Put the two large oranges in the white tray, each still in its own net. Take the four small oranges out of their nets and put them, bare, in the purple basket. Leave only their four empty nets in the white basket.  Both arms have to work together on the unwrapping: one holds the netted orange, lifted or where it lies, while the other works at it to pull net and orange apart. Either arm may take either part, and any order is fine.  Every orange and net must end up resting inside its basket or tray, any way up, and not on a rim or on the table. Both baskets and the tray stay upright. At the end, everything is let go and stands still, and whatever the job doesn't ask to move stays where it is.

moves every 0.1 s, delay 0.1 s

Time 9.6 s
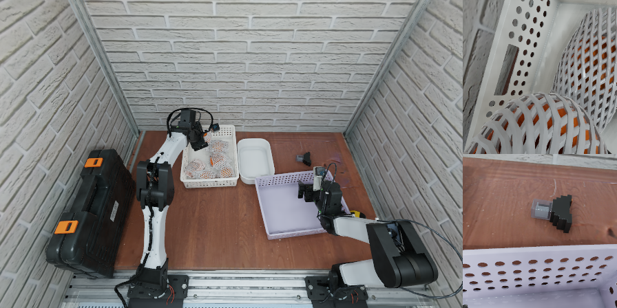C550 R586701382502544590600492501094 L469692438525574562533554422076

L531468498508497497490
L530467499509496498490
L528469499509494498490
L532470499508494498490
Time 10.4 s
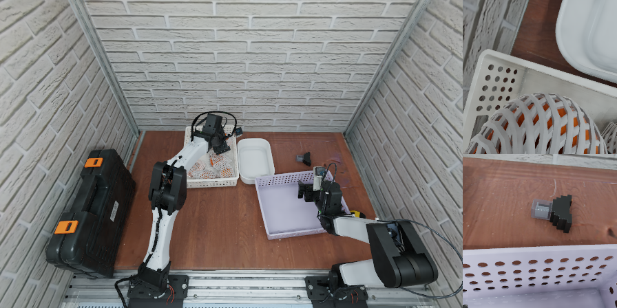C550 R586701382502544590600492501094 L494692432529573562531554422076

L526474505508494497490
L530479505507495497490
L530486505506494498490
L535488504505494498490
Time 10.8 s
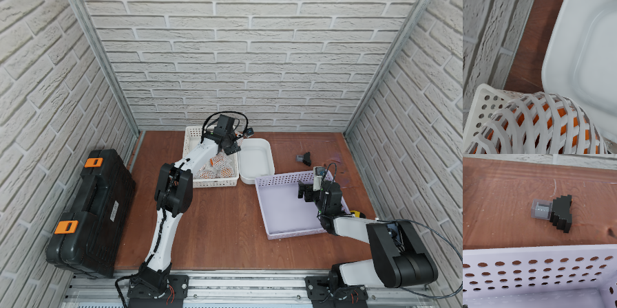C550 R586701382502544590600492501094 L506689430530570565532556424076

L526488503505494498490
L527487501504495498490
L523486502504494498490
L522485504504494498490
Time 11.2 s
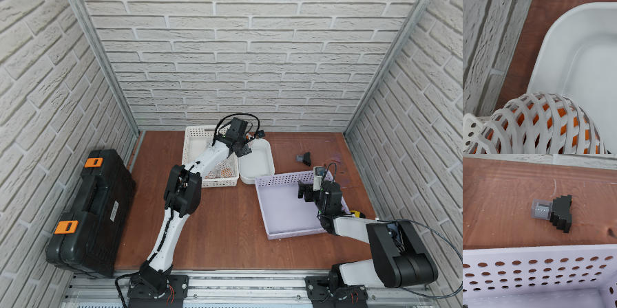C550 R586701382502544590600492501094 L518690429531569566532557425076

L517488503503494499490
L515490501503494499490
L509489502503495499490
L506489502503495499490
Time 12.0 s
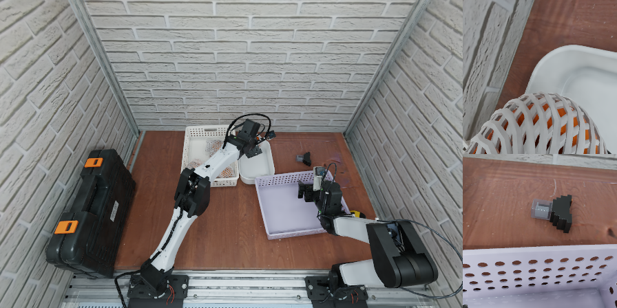C550 R586701382502544590600492501094 L527690428530568567533558426076

L506489501503495499490
L503489502503496499490
L500487504503496498490
L497486505503495498490
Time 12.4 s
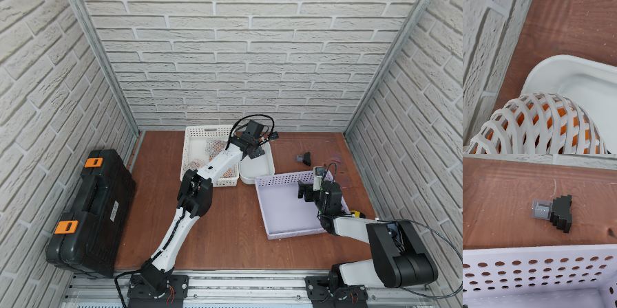C550 R586701382502544590600492501094 L530691427530568567533558426076

L497485506503495498490
L497485506503496499490
L497485506503496499490
L496489504503496499490
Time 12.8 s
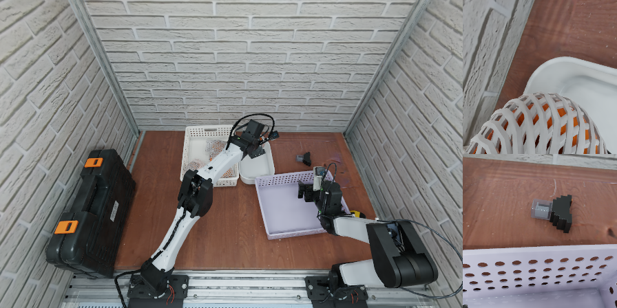C550 R586701382502544590600492501094 L530690428530568567535558426076

L497494502502497499490
L498497501
L499497500
L500495500
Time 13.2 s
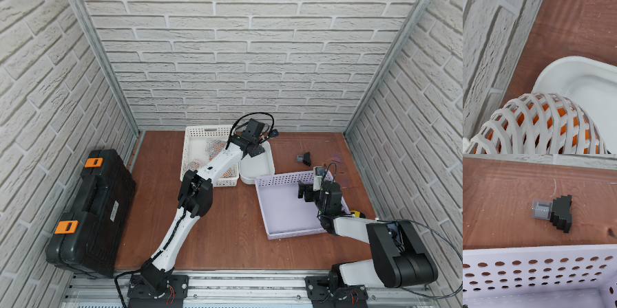C550 R586701382502544590600492501094 L530689429528567569537559428076

L500495500
L501491501
L501489501
L501488500
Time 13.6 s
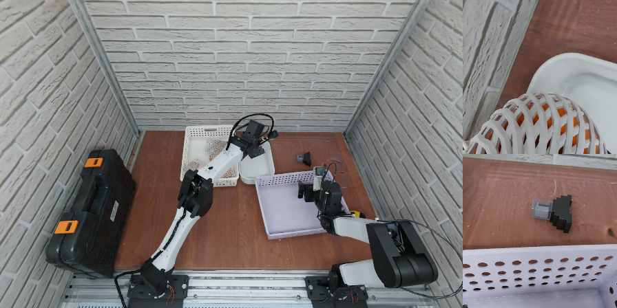C550 R586701382502544590600492501094 L529691429527567569537559428076

L501489500
L500490500
L500492500
L500494500
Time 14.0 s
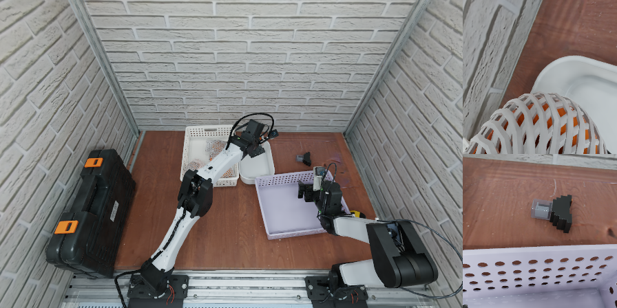C550 R586701382502544590600492501094 L530689429528566569537559429076

L500497500
hold
hold
hold
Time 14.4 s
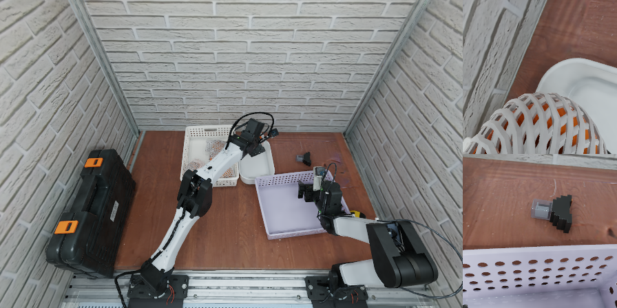C550 R586701382502544590600492501094 L530688429528566570537560429076

L500510500498501501490
L500518500498500502490
L500533499496500503490
L500548499494500504490
L499550499493500505490
L500554500493500505490
L500562500492500506490
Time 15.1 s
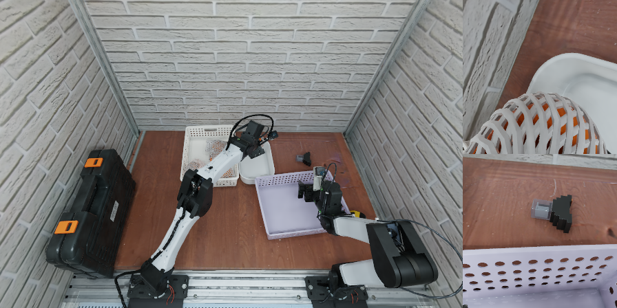C550 R586701382502544590600492501094 L529692429527567569537559428076

L500564500492500506490
L499561499492500505490
L499550499494500504490
L499542499495500503490
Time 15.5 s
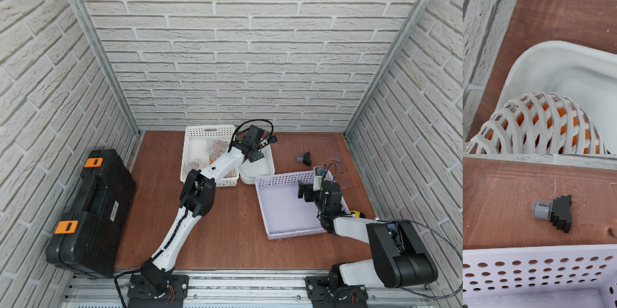C550 R586701382502544590600492501094 L530700429526570567535557426076

L499538498495500503490
L499538498495500503490
L498539497495500504518
L498539497494500504518
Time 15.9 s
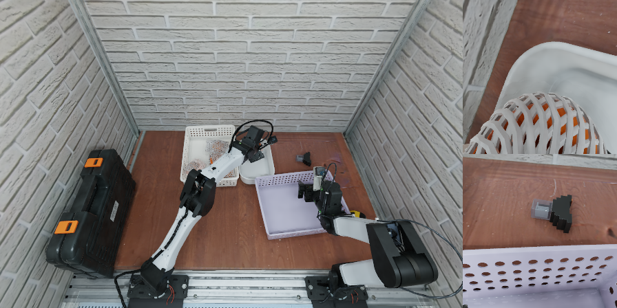C550 R586701382502544590600492501094 L530700429526569567536558427080

L498538497494500504513
L498537497494500504500
L498534497495500504500
L498522497496500502500
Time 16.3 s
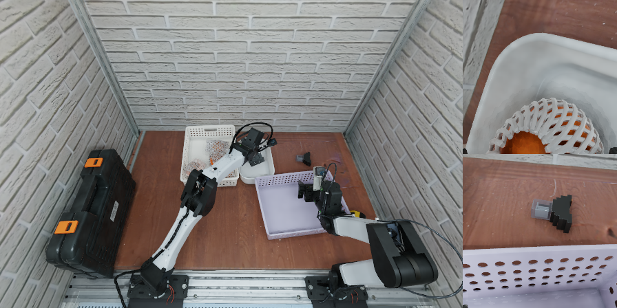C550 R586701382502544590600492501094 L529707429524572565535556425092

L499504497
L499493498499501500500
L500479498500501499500
L500466498501501499500
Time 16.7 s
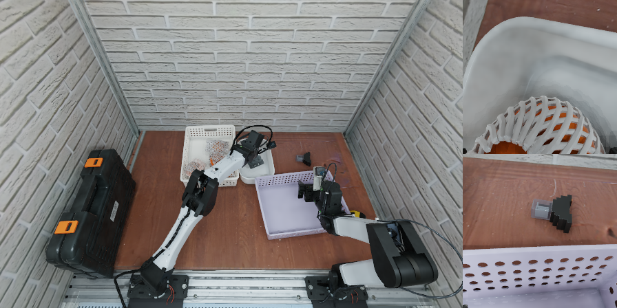C550 R586701382502544590600492501094 L529709429523573564534556424092

L502447498504503497500
L502432499507505494500
L496424496508508493500
L497429496507508494500
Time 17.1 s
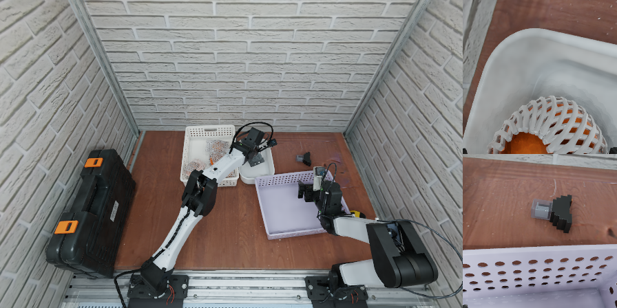C550 R586701382502544590600492501094 L530704428525572564533556424092

L490425496508509493500
L478442493503510496500
L466457487498513500500
L465466486496512501500
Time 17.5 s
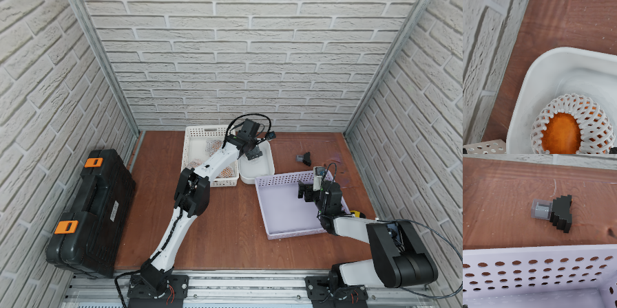C550 R586701382502544590600492501094 L526690427533570564530556423092

L462472483494513502500
L463478478492514503500
L464481474491515504500
L462480473490515504500
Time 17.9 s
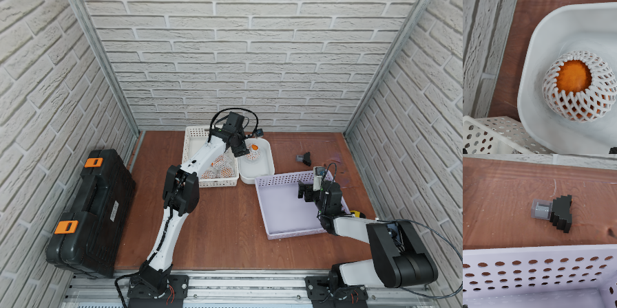C550 R586701382502544590600492501094 L513687425536575555522551417092

L460480471490516505500
L461480471490516504500
L461480471490516504500
L462480472491516503500
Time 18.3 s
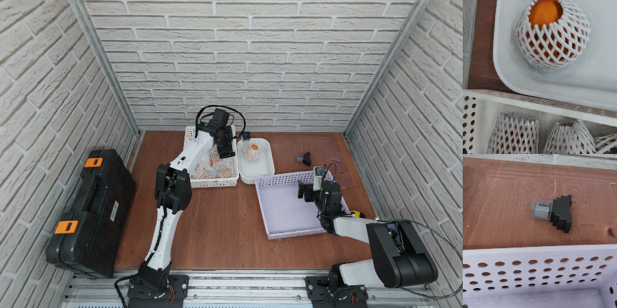C550 R586701382502544590600492501094 L499689421536584540510540409092

L466483472491515503500
L470491472491514503500
L475495474491513502500
L480499477491512502500
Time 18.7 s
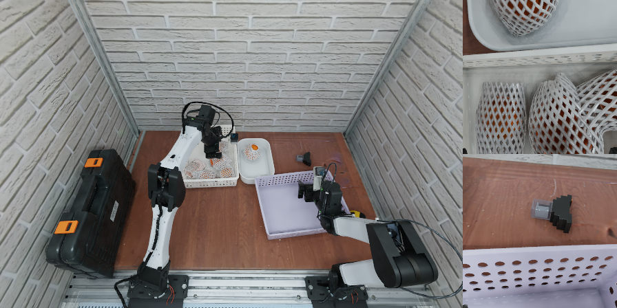C550 R586701382502544590600492501094 L487688416535589529498532405092

L484499480492510501500
L487502483493509501500
L490505484493507500500
L492504486494506500500
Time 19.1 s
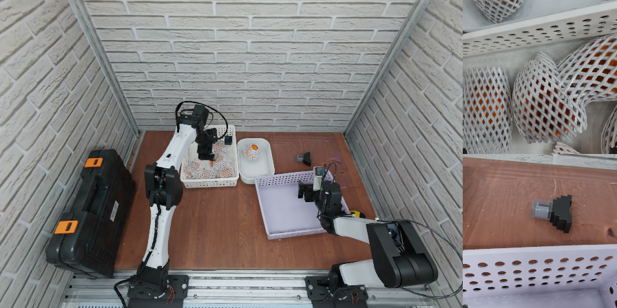C550 R586701382502544590600492501094 L481689413534591522491526404092

L493502488494505499500
L493502488495505499500
L493502489495505499500
L493501489495505499500
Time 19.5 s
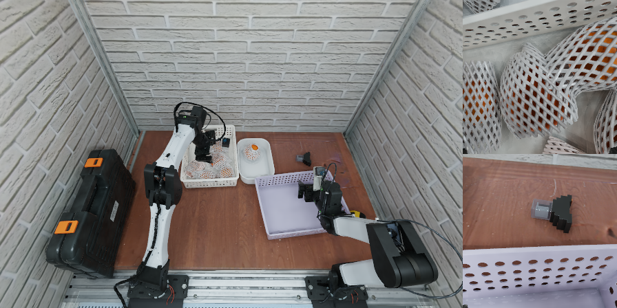C550 R586701382502544590600492501094 L479690412533593518487524404092

L494502489494504499500
L497500490495503498500
L499497490496503498500
L500495491497502498500
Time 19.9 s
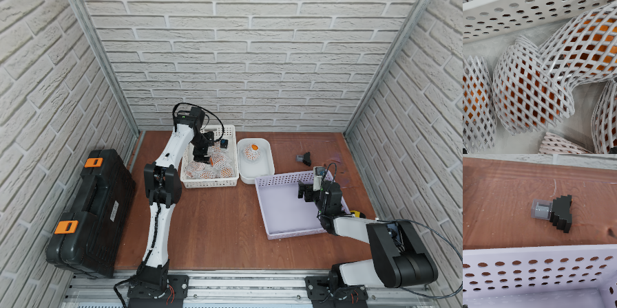C550 R586701382502544590600492501094 L477692412533593516485521403092

L500495491497502497500
L500495492497502497500
L500495493498502498500
L500495495
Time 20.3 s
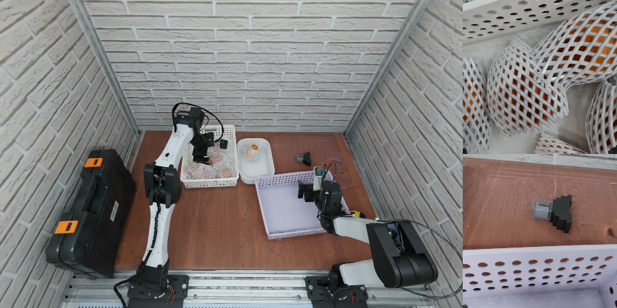C550 R586701382502544590600492501094 L477692410534593513484520403092

L501496497
L501496499
L501496500
L500496501
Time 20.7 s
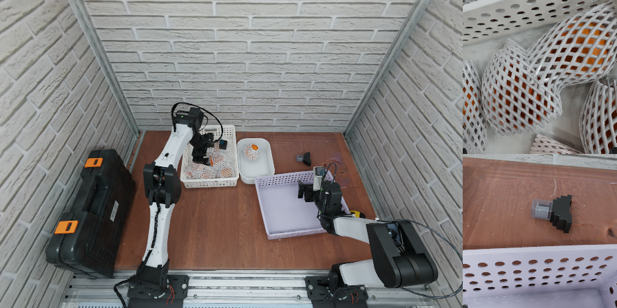C550 R586701382502544590600492501094 L477692409535593512483518403092

L500497501
L500497501
L500497501
L500497501
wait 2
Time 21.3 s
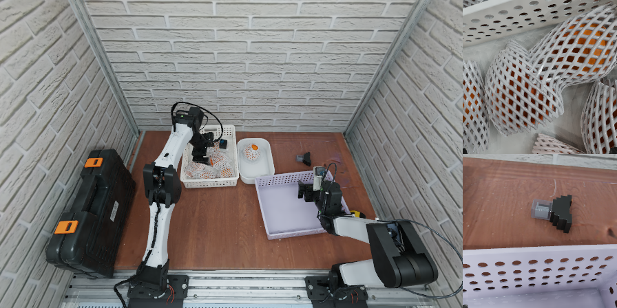C550 R586701382502544590600492501094 L477691410535593512483519403092

hold
L501507503
L503515506
L506529511499499500500
L508540513
L508546513497499501500
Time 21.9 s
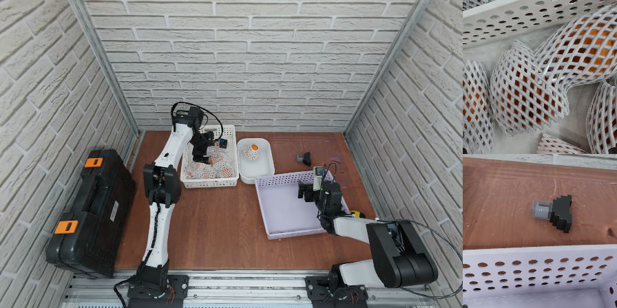C550 R586701382502544590600492501094 L477692411535592514483521404092

L508550511496498501500
L508545510497498501500
L509538508497499501500
L508534508
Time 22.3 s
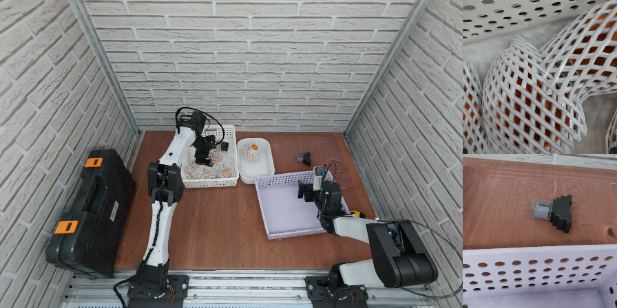C550 R586701382502544590600492501094 L479701415535593514484520403092

L507531507
L505525506
L505520506
L505519506
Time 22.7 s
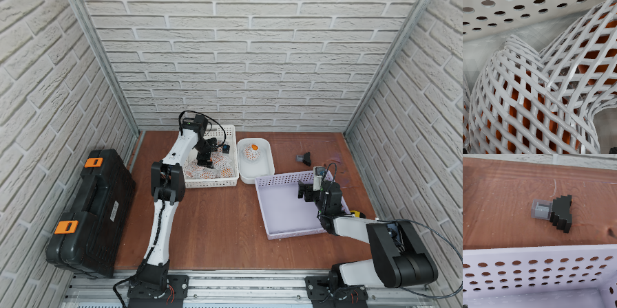C550 R586701382502544590600492501094 L480706416535593512484519403092

L506521506
L506524506
L506523504
L505520503
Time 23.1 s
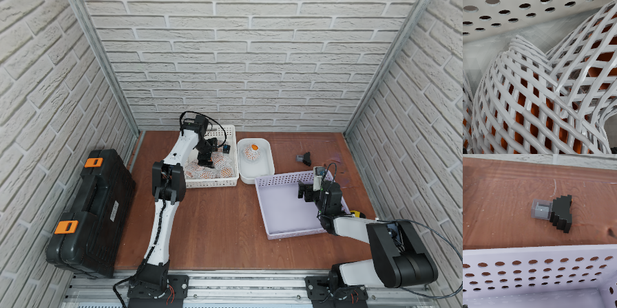C550 R586701382502544590600492501094 L480708417535593512484519403092

L504517502
L504516502
L503516502
L503514501
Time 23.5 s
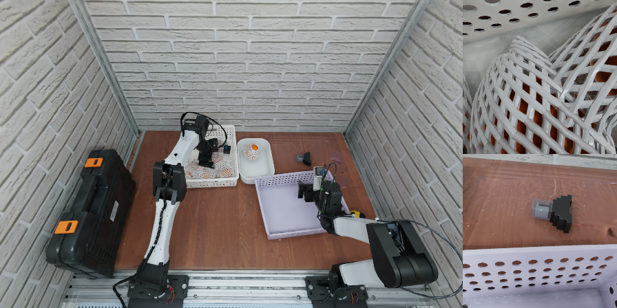C550 R586701382502544590600492501094 L481709417535593513484519403092

L501510500
L499503501
L498498501
L498498500
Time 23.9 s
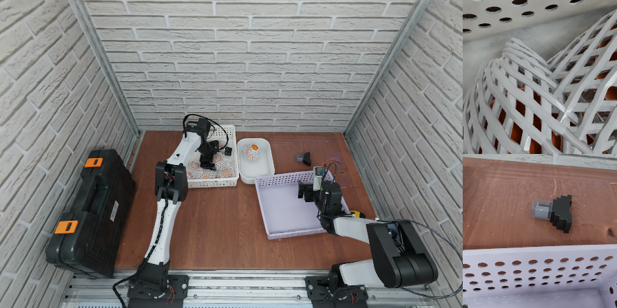C550 R586701382502544590600492501094 L482713417535593511484518403092

L499498500
L499498500
L499498500
hold
L499498500
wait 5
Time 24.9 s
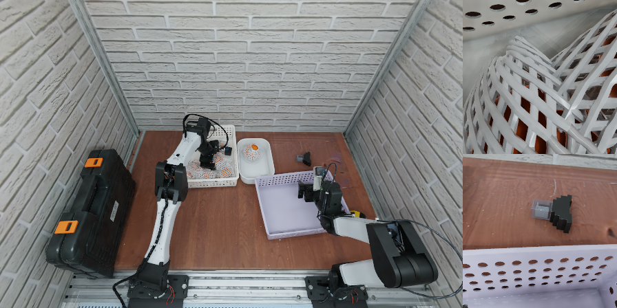C550 R586701382502544590600492501094 L482713418534593512485518403092

hold
L501500499500500500493
L501500499500500500493
L500500499500500500486
L499500499500500500486
L499498498500500500486
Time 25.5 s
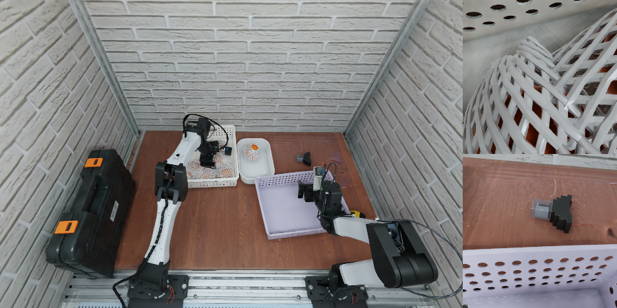C550 R586701382502544590600492501094 L482712418534593512485518403080

L499497497500500500486
L496485494500500500486
L493473492501500500486
L491454489502499498493
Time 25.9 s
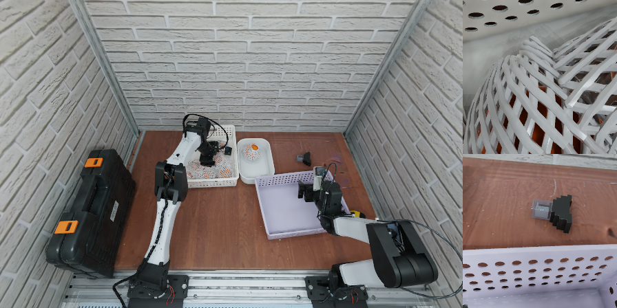C550 R586701382502544590600492501094 L481712418534593512485519403075

L489436488504497496493
L490425487505493491493
L494423488505490487490
L513443486502489486490
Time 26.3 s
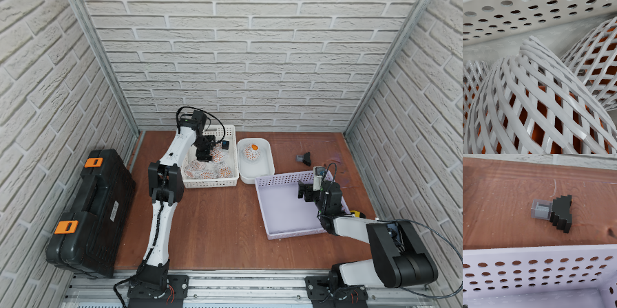C550 R586701382502544590600492501094 L478696416536592518489523403075

L532464487499490486490
L535483489497492489490
L545492491497494490490
L548493492498494490490
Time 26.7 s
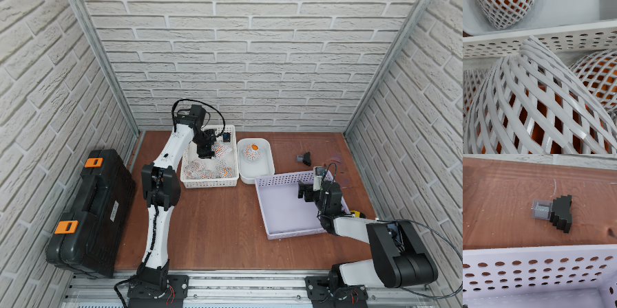C550 R586701382502544590600492501094 L484687412541589521500522403074

L549491494498493490490
L538487497500494491490
L538486498501494491490
L539488498500494491490
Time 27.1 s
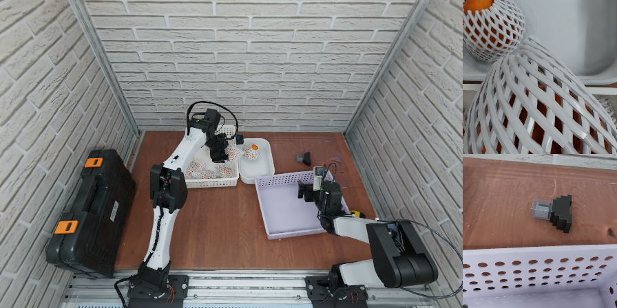C550 R586701382502544590600492501094 L497688408544588518505518402074

L545490496499493491490
L537491497500494492490
L538493498500495492490
L533496501500494493490
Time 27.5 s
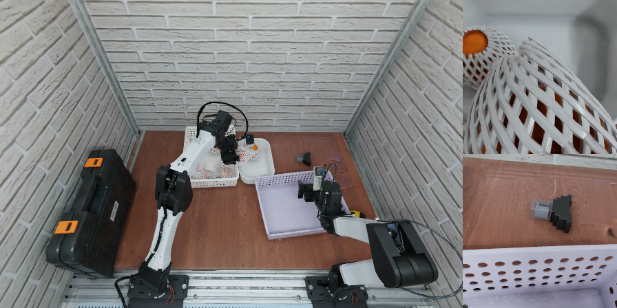C550 R586701382502544590600492501094 L511687405548586518511515402074

L531498501499494494490
L528499503499494495490
L526501504500496495490
L520502506500497496490
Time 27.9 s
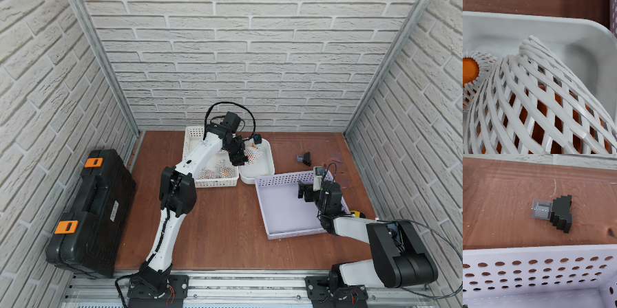C550 R586701382502544590600492501094 L517686403551584519516512402074

L516503506500497497490
L514502507501497497490
L514501505501497497490
L516501504501498497490
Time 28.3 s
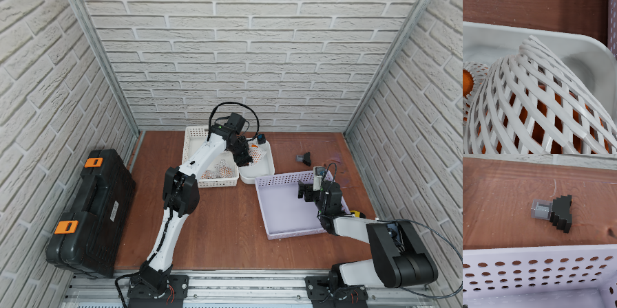C550 R586701382502544590600492501094 L521687403552584518519510402074

L516502505502498497490
L515502506502498497490
L512502507502498498490
L509503507
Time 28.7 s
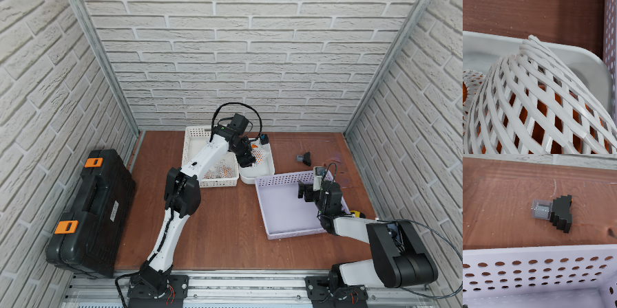C550 R586701382502544590600492501094 L524687402552583518520509402074

L507502508
L506501507
L506500507503500498490
L506501507
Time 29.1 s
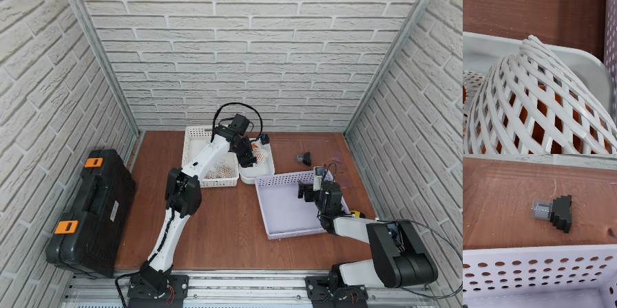C550 R586701382502544590600492501094 L524687402552583519521509403074

L506501506
L505501504
L503500502
L501498501
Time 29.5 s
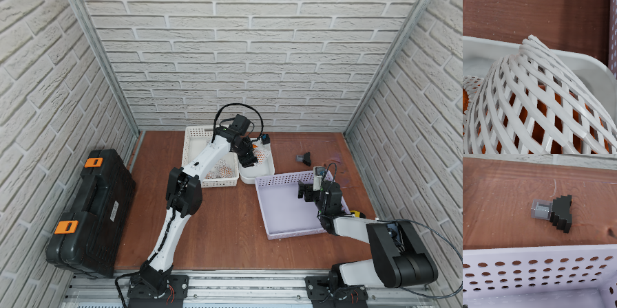C550 R586701382502544590600492501094 L526688403553582520521510403074

L500498501
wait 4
L500508501499500501490
L500516502498500502490
L502531504496500503490
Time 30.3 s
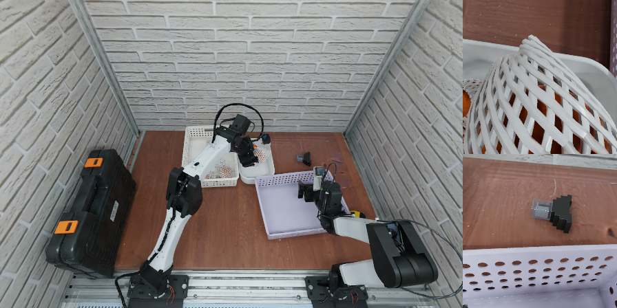C550 R586701382502544590600492501094 L526688404554582520521511403074

L503543505495500504490
L502540504495500504490
L502537503495500504490
L503531504496500503490
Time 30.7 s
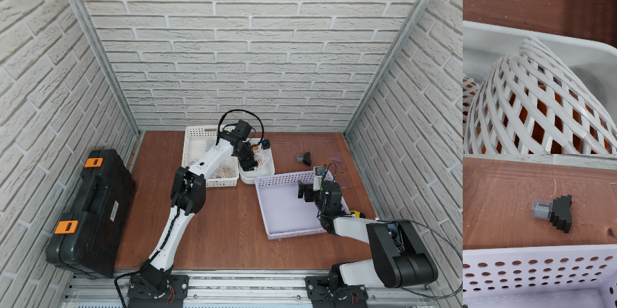C550 R586701382502544590600492501094 L527700405550585516521506402074

L503525504498500502490
L502523501497500502490
L501518499
L501514499
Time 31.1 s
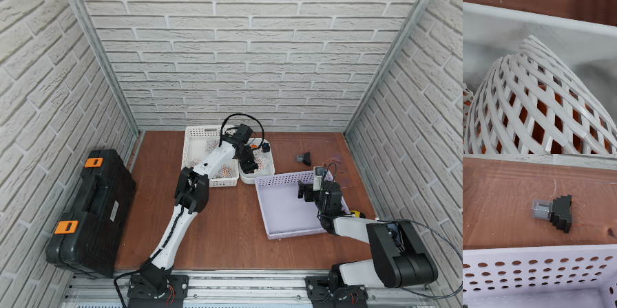C550 R586701382502544590600492501094 L527707407549586514521504402074

R500491500500498500500 L501509499
R500483500500497501500 L501507499
R499468501501494501500 L500507497499500501515
R497457502502491501500 L500507497499500502515
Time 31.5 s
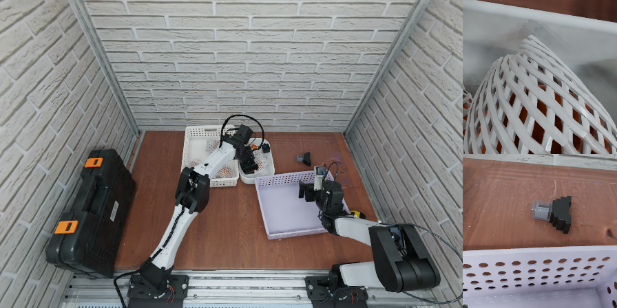C550 R587698382501543590600492502094 L528708407549586514521504402076

R495462500500490501500 L500508496498500502511
R486473500498486502500 L499503495
R478484500496482502500 L498497494498500501500
R467494503496477503500 L496483494500500500500
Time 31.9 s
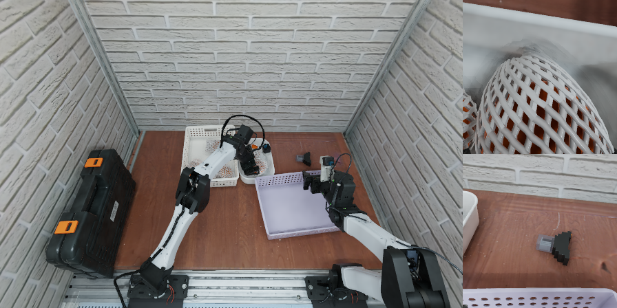C550 R585683384491538592599495512094 L528708407549586515521505402088

R460497506498475503500 L495469493501500499500
R456501508500474504500 L493455491506500497500
R455502509501474504500 L493441491511500495500
R464497506503479503500 L495443494512500494500
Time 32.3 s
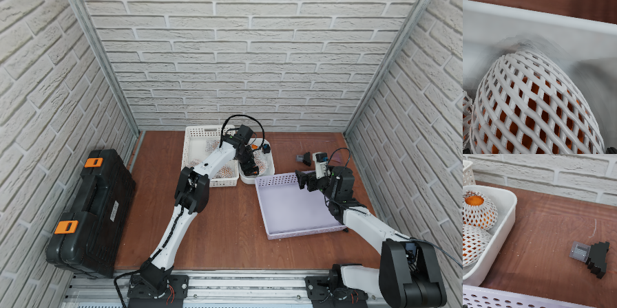C550 R576684386473540587595498530094 L527706405549586514521504402088

R462489508505478504495 L492441505517500492500
R460486510507477504495 L485449510518500491500
R458488511506476505500 L471466513514500494500
R459491508506477504500 L462470522512500495500
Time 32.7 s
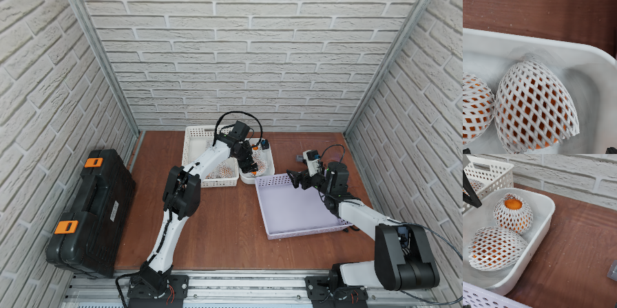C550 R565684390452537580586502551090 L523693403553581524522514403088

R464491506505479504500 L459473527511501495500
R465490505505480504500 L458478523509502495500
R466491506505480504500 L461481517507504496500
R466493505505480504500 L463479514507505496500
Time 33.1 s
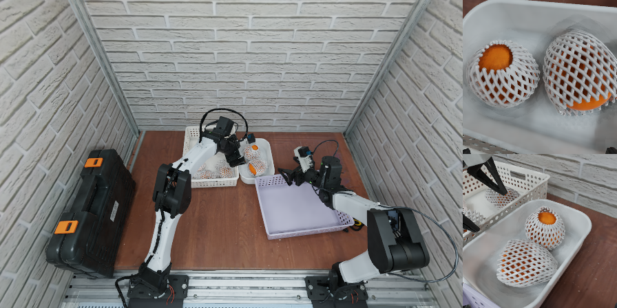C550 R556683392439533572577503564090 L511692412554579530525519405088

R475495502504485503500 L476478508506505496500
R475495501504485503500 L474479508506505497500
R473494502504484503500 L472480510506505497500
R469495505504482503500 L465480513506505496500
